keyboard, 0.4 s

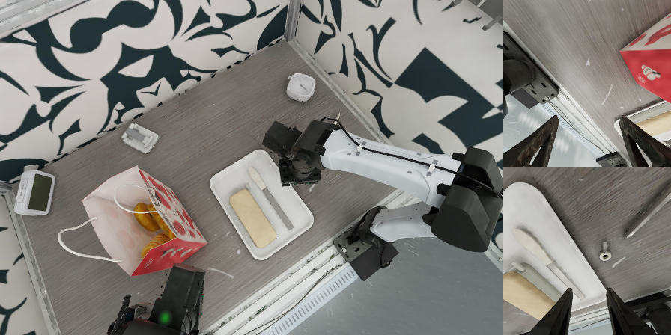R 116 658 185, 1 100 -1, 100 -1 9, 46. L -144 609 -131, -4 100 -1, 1 1 100, 83. Camera 747, -1 95 32, 100 1 0

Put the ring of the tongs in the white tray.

R> d9 r2 w6 e4
